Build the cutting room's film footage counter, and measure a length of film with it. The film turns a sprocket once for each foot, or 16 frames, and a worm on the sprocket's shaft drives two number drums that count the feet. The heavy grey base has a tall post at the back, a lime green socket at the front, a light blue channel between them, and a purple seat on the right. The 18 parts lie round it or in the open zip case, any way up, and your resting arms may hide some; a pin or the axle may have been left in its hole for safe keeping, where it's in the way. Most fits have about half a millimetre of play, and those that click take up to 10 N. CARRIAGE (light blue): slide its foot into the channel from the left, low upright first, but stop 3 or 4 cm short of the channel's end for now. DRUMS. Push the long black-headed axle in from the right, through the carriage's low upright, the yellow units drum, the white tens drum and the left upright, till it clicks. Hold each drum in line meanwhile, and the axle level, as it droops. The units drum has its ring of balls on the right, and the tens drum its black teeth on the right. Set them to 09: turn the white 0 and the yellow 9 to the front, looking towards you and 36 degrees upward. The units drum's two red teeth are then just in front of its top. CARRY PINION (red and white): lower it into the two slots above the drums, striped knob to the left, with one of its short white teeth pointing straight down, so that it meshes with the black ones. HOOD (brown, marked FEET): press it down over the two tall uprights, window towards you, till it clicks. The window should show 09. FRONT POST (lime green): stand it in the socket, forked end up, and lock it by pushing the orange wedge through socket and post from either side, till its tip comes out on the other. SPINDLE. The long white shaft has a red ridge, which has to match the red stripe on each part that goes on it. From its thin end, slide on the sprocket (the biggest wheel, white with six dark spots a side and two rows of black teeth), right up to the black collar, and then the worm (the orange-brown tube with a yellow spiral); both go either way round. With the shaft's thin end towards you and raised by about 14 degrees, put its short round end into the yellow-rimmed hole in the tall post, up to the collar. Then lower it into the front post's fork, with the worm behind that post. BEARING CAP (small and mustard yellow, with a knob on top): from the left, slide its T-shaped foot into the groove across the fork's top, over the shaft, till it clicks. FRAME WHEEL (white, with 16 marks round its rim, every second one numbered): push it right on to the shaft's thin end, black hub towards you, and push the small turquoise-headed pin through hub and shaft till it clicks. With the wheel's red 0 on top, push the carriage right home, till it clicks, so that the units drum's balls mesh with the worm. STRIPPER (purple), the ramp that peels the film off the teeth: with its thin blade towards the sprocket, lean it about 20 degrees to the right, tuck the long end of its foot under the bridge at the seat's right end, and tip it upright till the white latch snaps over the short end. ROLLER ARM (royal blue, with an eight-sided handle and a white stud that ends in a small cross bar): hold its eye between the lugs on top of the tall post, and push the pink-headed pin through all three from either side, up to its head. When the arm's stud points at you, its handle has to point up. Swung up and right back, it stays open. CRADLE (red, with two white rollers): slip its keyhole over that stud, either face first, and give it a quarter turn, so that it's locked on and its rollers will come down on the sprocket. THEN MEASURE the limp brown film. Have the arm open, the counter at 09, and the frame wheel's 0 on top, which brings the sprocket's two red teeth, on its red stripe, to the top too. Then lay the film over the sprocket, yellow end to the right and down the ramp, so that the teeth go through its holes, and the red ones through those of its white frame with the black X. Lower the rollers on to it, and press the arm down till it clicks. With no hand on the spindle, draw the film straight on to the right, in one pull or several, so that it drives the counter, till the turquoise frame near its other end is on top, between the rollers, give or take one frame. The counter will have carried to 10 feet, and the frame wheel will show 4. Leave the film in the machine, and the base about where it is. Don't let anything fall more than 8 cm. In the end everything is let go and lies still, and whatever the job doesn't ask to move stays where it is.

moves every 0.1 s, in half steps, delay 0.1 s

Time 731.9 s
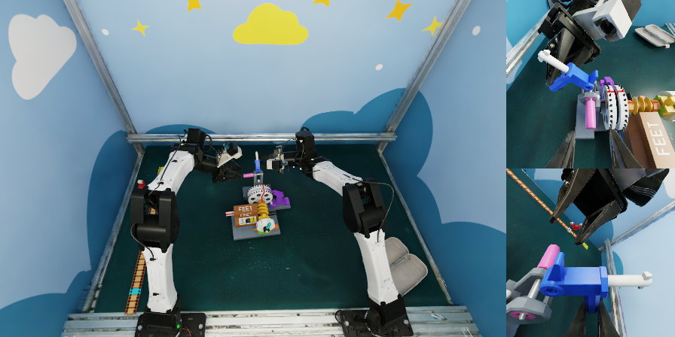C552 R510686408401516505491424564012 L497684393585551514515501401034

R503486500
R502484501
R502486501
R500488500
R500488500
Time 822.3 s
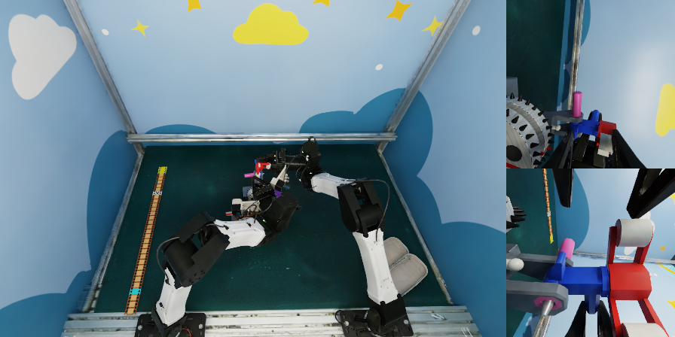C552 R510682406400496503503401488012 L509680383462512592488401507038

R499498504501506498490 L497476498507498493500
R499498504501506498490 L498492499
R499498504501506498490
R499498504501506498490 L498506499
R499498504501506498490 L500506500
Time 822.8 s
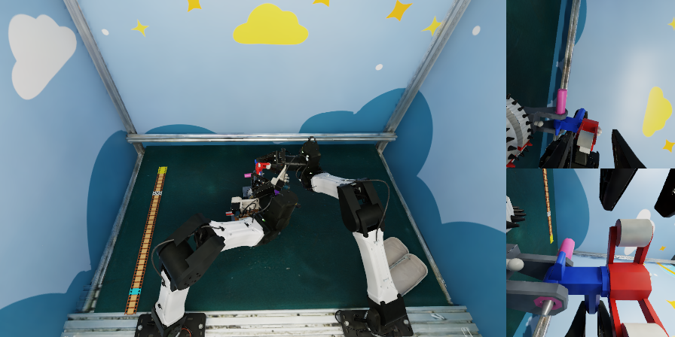C552 R510682406400496503503401488012 L508677383462510592483401503038

R499498504501506498490 L500506500
R499498504501506498490 L500506500
R499498504501506498490 L500506500
R499498504501506498490 L502506501
R499498504501506498490 L502504501
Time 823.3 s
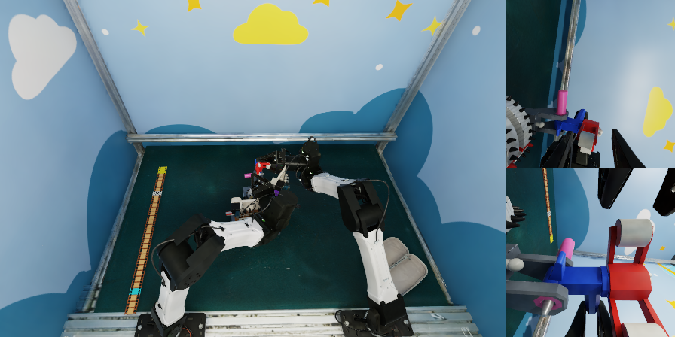C552 R510682406400496503503401488012 L508677383462510592484401504038

R499498504501506498490 L502504501
R499498504501506498490 L502504501
R499498504501506498490 L502500504
R499498504501506498490 L503498507502504501500
R499498504 L503498507
R499498504501506498490 L503500507503506502500
R499498504501506498490 L504502508503506502500
R499498504501506498490 L504504508502508504500
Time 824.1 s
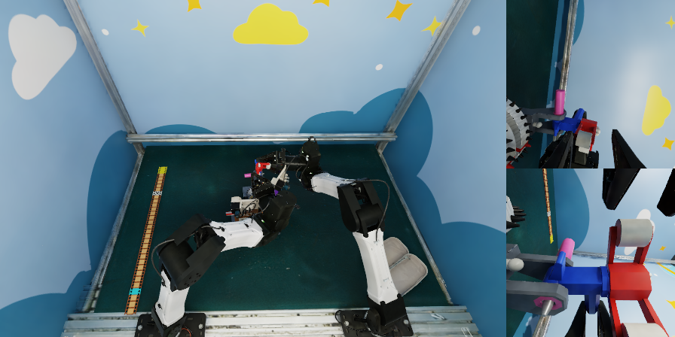C552 R510682406400496503503401488012 L508676383463508592485401502038

R499498504501506498490 L506504509502508504500
R499498504501506498490 L505506511502508504500
R499498504501506498490 L506506512502508504500
R499498504501506498490 L506506512502508504500
R499498504501506498490 L506506512502510504500
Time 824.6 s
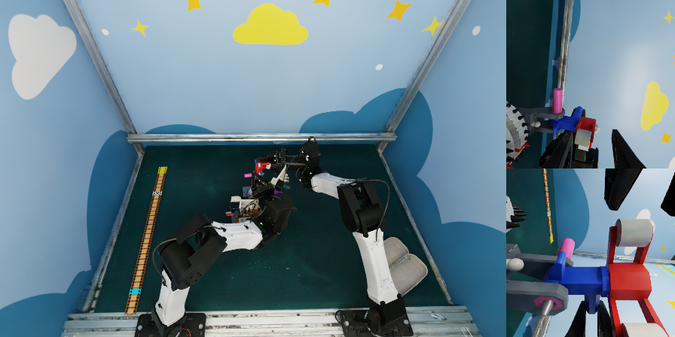C552 R510682406400496503503401488012 L509676383465505593488401501038

R499498504501506498490 L505506511502510504500
R499498504501506498490 L504506512502510504500
R499498504501506498490 L504506512502508504500
R499498504501506498490 L504506515504508505500
R499498504501506498490 L502506514504508505500
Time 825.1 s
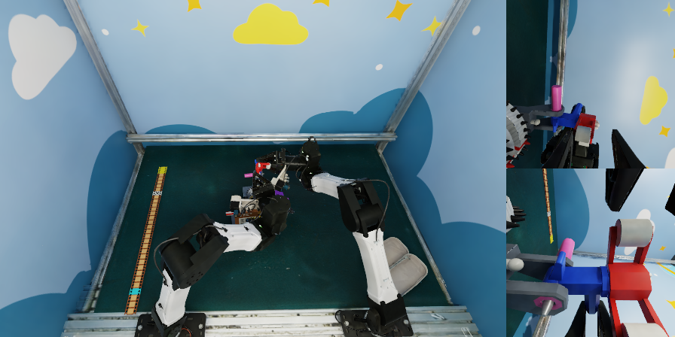C552 R510682406400496503503401488012 L510676383469503595490401500038

R499498504501506498490 L501506516504510505500
R499498504501506498490 L501504516504510505500
R499498504501506498490 L501502516505510503500
R499498504501506498490 L503504517505510506500
R499498504501506498490 L504506515505512506500
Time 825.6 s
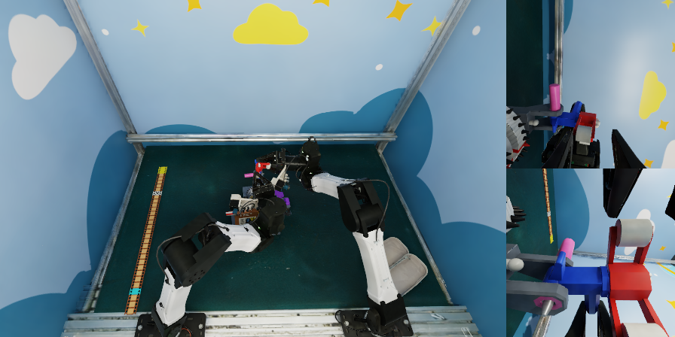C552 R510682406400496503503401488012 L510676384472500596493400498038

R499498504501506498490 L503504517505512506500
R499498504501506498490 L502502514505512506500
R499498504501506498490 L504500515505512506500
R499498504501506498490 L504502515507514507500
R499498504501506498490 L506504516507514507500
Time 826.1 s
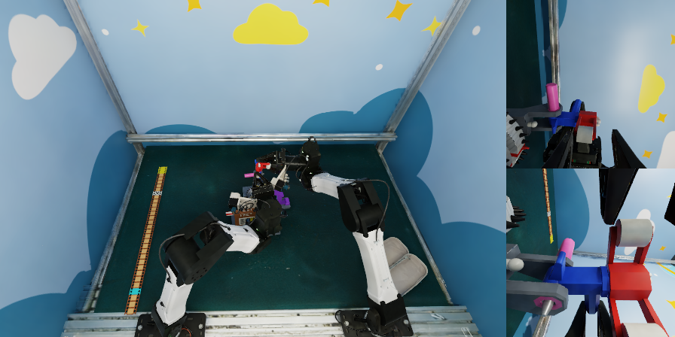C552 R510682406400496503503401488012 L511676385477496597496400496038

R499498504501506498490 L506504516507514507500
R499498504501506498490 L506500516507514507500
R499498504501506498490 L507500515509514509500
R499498504501506498490 L507500515509516509500
R499498504501506498490 L504506515506514509500
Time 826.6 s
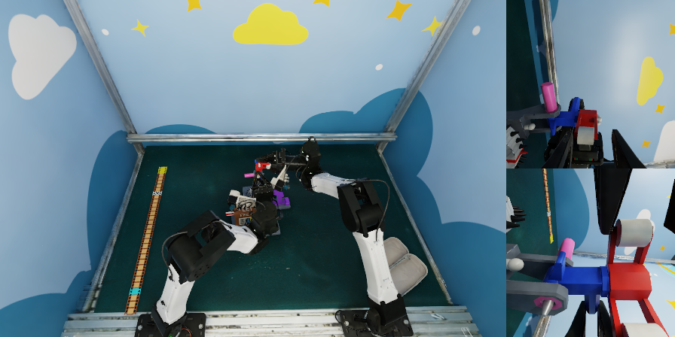C552 R510682406400496503503401488012 L511677386483492598501400492038

R499498504501506498490 L500508514504512508500
R499498504501506498490 L501506513504510505500
R499498504501506498490 L502506511502508504500
R499498504501506498490 L503504510503506502500
R499498504501506498490 L501504508503506502500
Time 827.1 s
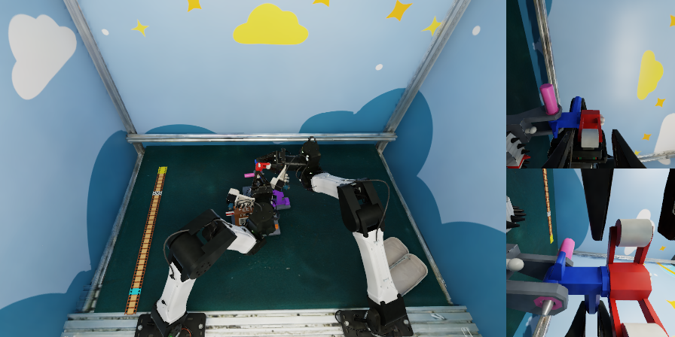C552 R510682406400496503503401488012 L511677387487491599503400491038

R499498504501506498490 L500504510
R499498504501506498490 L500504510
R499498504501506498490 L500504507
R499498504501506498490 L500502503
R499498504501506498490
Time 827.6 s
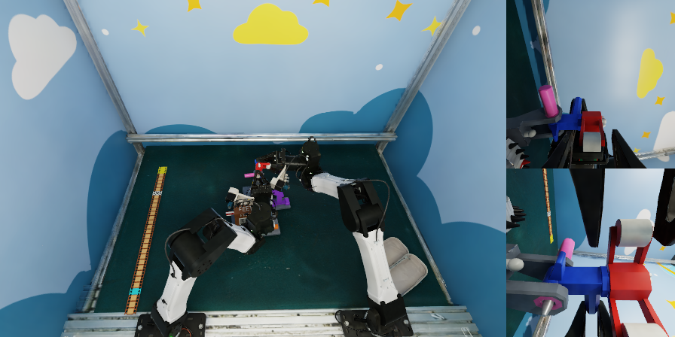C552 R510682406400496503503401488012 L511678388489490599504401490038

R499498504501506498490
R499498504501506498490
R499498504501506498490
R499498504501506498490
R499498504501506498490 L499500502498498499495
R499498504501506498490 L499500502498498499495
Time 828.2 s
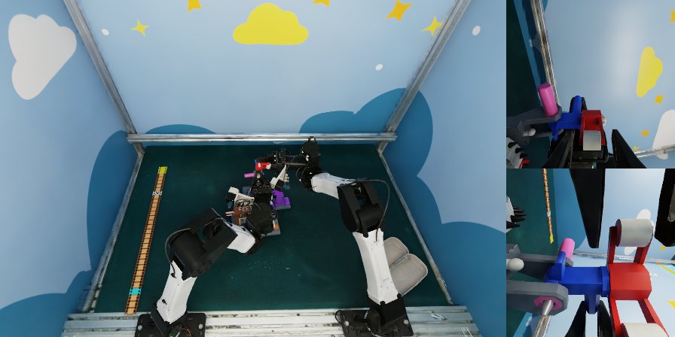C552 R510682406400496503503401488012 L512678388490489599504401490037

R499498504501506498490 L499500502498498499494
R499498504501506498490 L499500502498498499494
R499498504501506498490 L499500502498498499494
R499498504501506498490 L499500502498498499494
R499498504501506498490 L497498500500498500494
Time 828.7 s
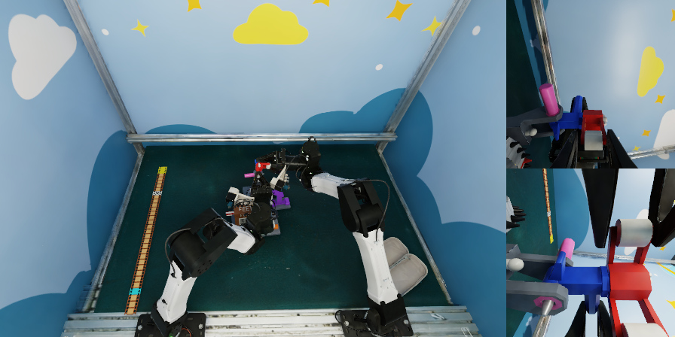C552 R510682406400496503503401488012 L512678388490490599504401490027

R499498504501506498490 L499498502501498498494
R499498504501506498490 L499498502500500500494
R499498504501506498490 L500500500500500500494
R499498504501506498490 L500500500500500500495
R499498504501506498490 L499500502500500500495
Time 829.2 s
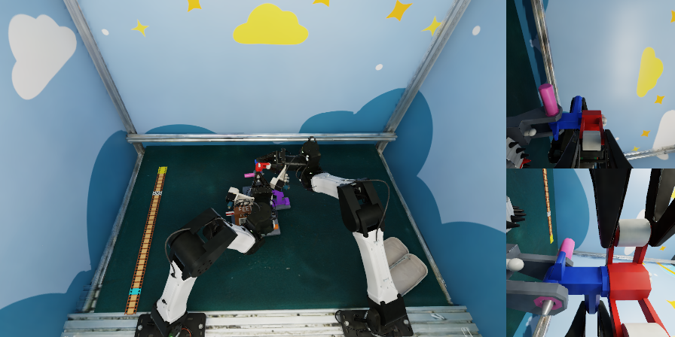C552 R510682406400496503503401488012 L512678388489490599504401490023

R499498504501506498490 L500500500500500500507
R499498504501506498490
R499498504501506498490
R499498504501506498490
R499498504501506498490
R499498504501506498490
R499498504
R499498504501506498490
R499498504501506498490
R499498504501506498490
R499498504501506498490
R499498504501506498490
R499498504501506498490
R499498504501506498490 L504500501500510500500
R499498504501506498490 L509498501500520500500
R499498504501506498490 L508498503500526500500
R499498504503506500490 L508498503500530503500
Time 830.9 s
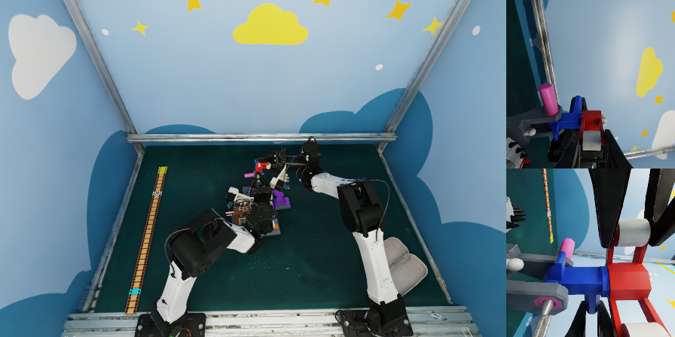C552 R510682406400496503503401488012 L511678388492489599502401490023

R499498504503506500490 L508498503499530504500
R499498504503506500490 L508498503499530504500
R499498504501506498490 L506498502499530504500
R499500504503506500490 L507500500499530504500
R500498503503506500490 L507500500499530504500
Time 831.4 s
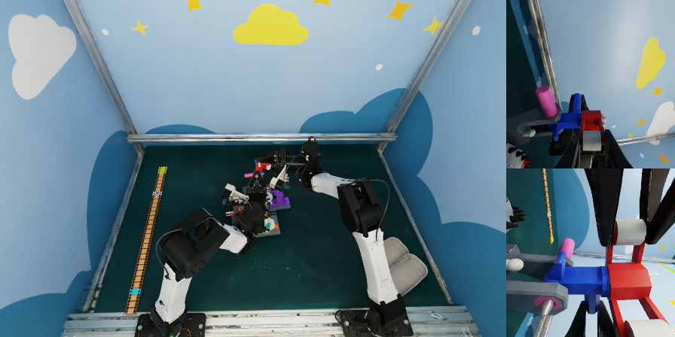C552 R510682406400497503503401489012 L511678388505490599502401489023

R500498503503506500490 L507500500498530506500
R500498503504506498490 L507500500498530506500
R500498503506506499490 L508500499498530506500
R500498503506506499490 L508500499499530504500
R499498502506506499490 L508500499499530504500
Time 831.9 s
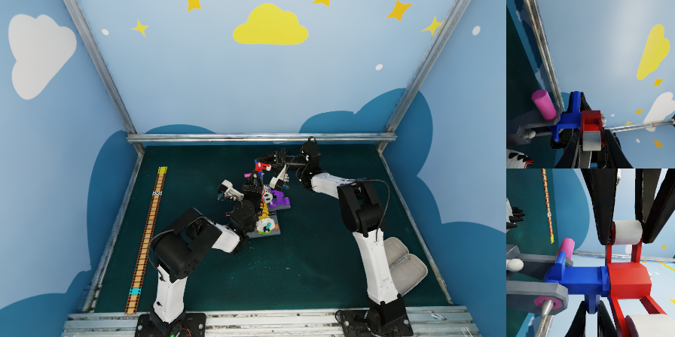C552 R510682406400497503503401490012 L510677389518490598502401490023

R500498503506506499490 L508500499499528504500
R500498503506506499490 L508500499498528506500
R500498503506506499490 L508500499500528507500
R499498502506506499490 L508502499500528507500
R499498502506504499490 L508502499500528507500
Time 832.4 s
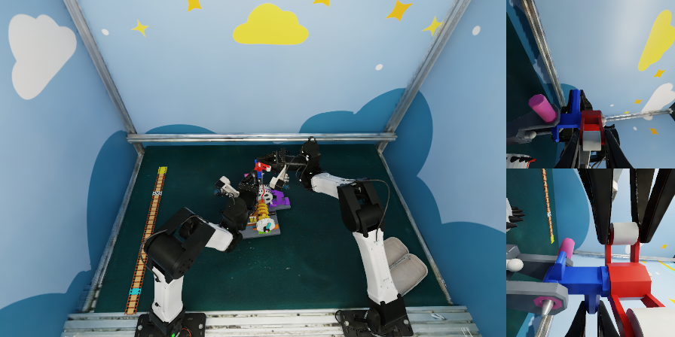C552 R510682406400497503503401490012 L509677389529490595502401490024

R500498503506504499490 L507502497498528506500
R499498502506504499490 L508502496498528506500
R499498502506504499490 L508502496498526506500
R499498502507504500490 L508502496498524506500
R499498502507504500490 L508502496498524506500
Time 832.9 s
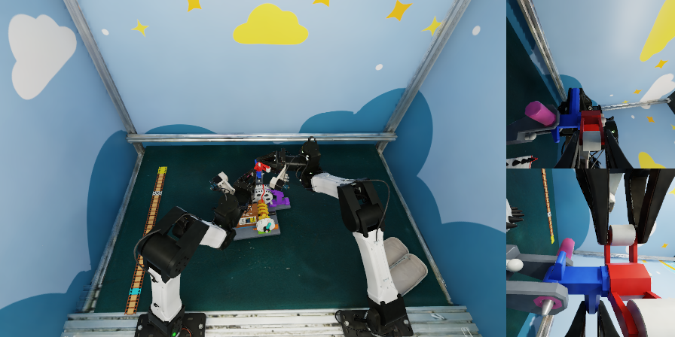C552 R510682406400497504503400491012 L509677390541491591502401489024

R499498502507504500490 L504502498499520504500
R499498502508504499490 L500502500499516504500
R499496502508504499490 L498500499499512504500
R499498502508504499490 L498500499499508504500
R499498502507504500490 L502500497499506504500
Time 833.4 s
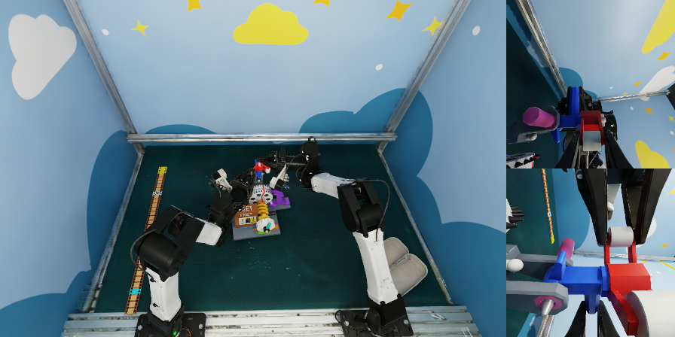C552 R510682406400497504503400491012 L508677390549491587502401489024

R499498502507504500490
R499498502507504500490
R499498502507504500490
R499498502507504500490
R499498502506506499490
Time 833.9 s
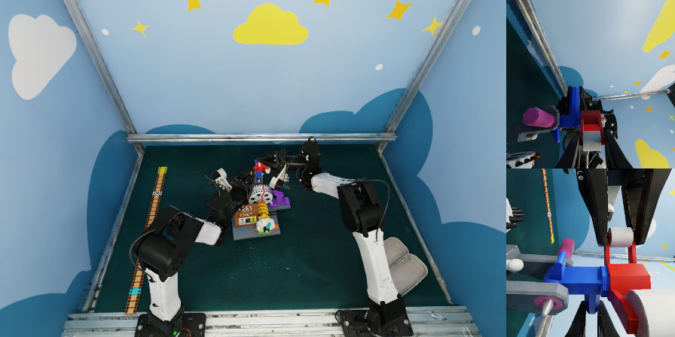C552 R510682406400497503503401490012 L508677390549492587502401490024

R499498502506506499490
R499498502506506499490
R500498503506506499490
R500498503506506499490 L500502500500500500518
R499498502506506499490 L500502500500500500518
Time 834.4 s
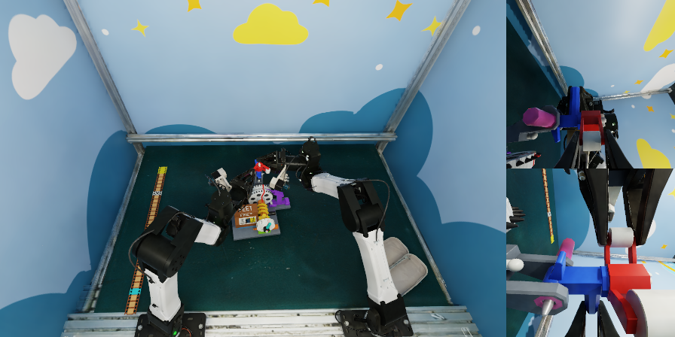C552 R510682406400497503503401490012 L508678390550494587504401491030

R499498502506506499490 L501496498502500497512
R500498503506506499490 L500488497505500496500
R500498503504506498490 L500486497506500495500
R499498502504506498490 L500486497506500495500
R500498503504506498490 L500486497505500496500
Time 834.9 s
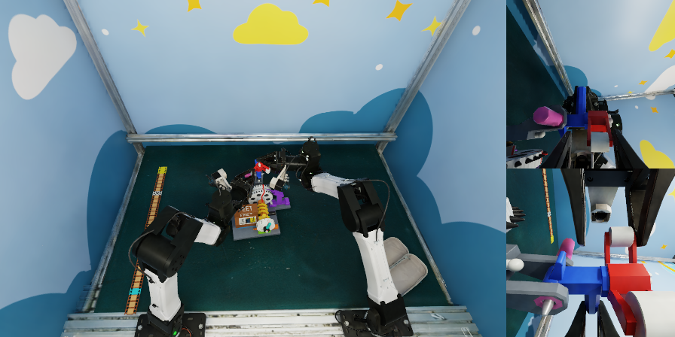C552 R510682406400497503503401489012 L508678390550495587504400492041

R500498503506506499490 L501492498
R500498503506506499490
R500498503504506501490
R500498503503506500490
R500498503503506500490
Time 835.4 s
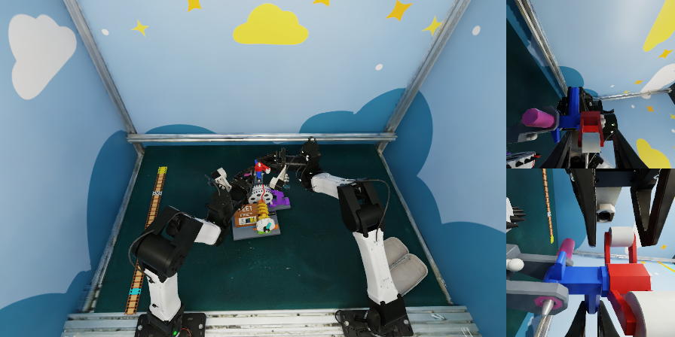C552 R510682406400496503503401489012 L508677390550492586503401489041

R499498504503506500490 L501504498
R499498504503506500490
R499498504503506500490
R499498504503506500490
R499498504503506500490
R500498503503506500490
R499498504503506500490
R499498504503506500490 L492502490
R499498504503506500490 L488500482501500498500
R499498504503506500490 L486496475
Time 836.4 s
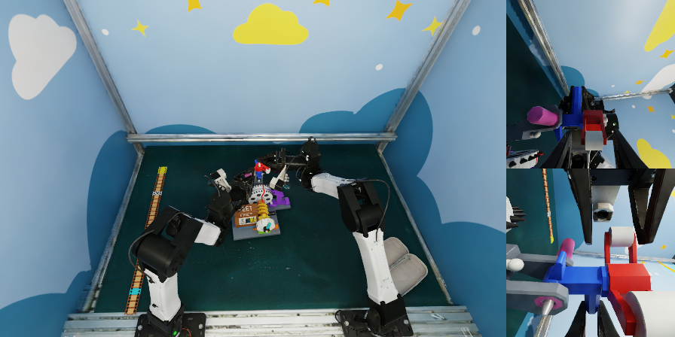C552 R510682406400496503503401489012 L507680389550495587504400492041

L489482478507500497500
L489482480
L490482483
L490476483507500497500
L490474483507500497500
